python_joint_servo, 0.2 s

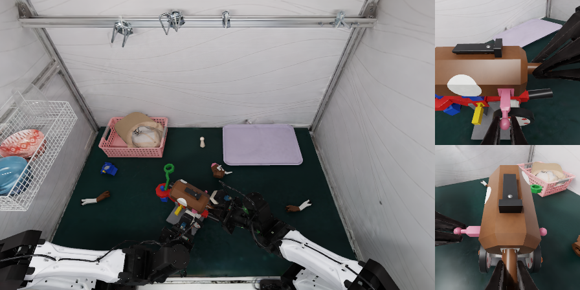R joints 44 59 23 13 -19 -12, 216 -48 168, 44 82 -37, 89 -46 3, 16. L joints -82 71 32 3 -57 -17, 173 32 164, 88 -34 -34, -42 -88 -22, 10. Camera -125 -61 900, 65 -1 -76, -1 -100 0
right.servo_j([0.769, 1.028, 0.404, 0.228, -0.326, -0.209])
right.gripper.move(0.016)
left.servo_j([-1.433, 1.242, 0.555, 0.049, -0.987, -0.294])
left.gripper.move(0.010)

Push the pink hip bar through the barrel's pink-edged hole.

right.servo_j([0.766, 1.022, 0.395, 0.226, -0.334, -0.208])
right.gripper.move(0.000)
left.servo_j([-1.405, 1.262, 0.553, 0.132, -0.955, -0.263])
left.gripper.move(0.006)
